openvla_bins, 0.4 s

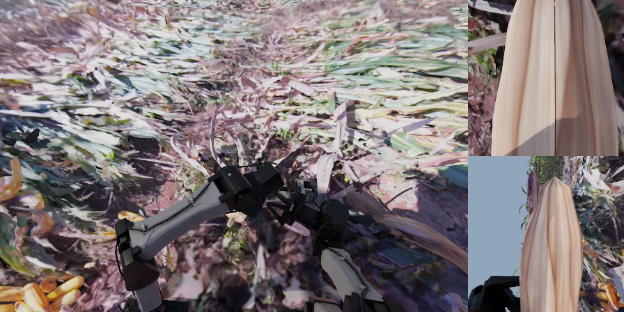R 124 133 689, -85 -41 33, -3 66 75, 92. L 31 135 677, 4 20 98, 86 49 -14, 61. Camera 1023, -1 -71 -71

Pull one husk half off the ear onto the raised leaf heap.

108 128 138 133 110 147 237 128 128 128 128 128 128 149
